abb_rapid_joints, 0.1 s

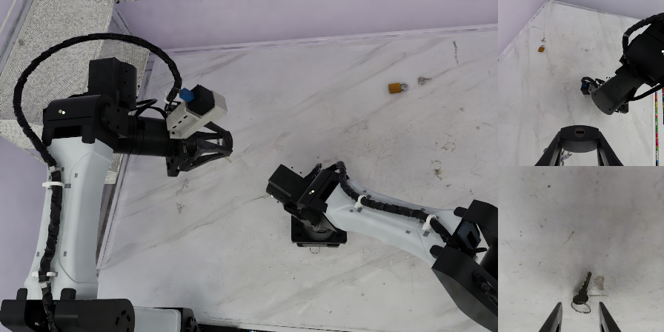R joints 57 121 90 -53 -5 54, 218 60 25, -2 13 -99, 5 -99 -13, 34. L joints 4 86 94 -82 50 69, 297 194 299, 22 -75 -62, -95 -30 1, 32. Camera 1 2 848, 41 23 -88, 10 -97 -21
T_ROB_R: MoveAbsJ [56.9,121.2,90.3,-52.6,-4.6,54.2], vmax, fine, tool0;
T_ROB_R: g_MoveTo 33.8;
T_ROB_L: MoveAbsJ [4.3,85.6,94.4,-82.1,50.4,68.8], vmax, fine, tool0;
T_ROB_L: g_MoveTo 32.3;

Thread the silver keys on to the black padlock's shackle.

T_ROB_R: MoveAbsJ [56.8,122.1,90.1,-52.0,-4.7,54.1], vmax, fine, tool0;
T_ROB_R: g_MoveTo 33.4;
T_ROB_L: g_MoveTo 0.0;
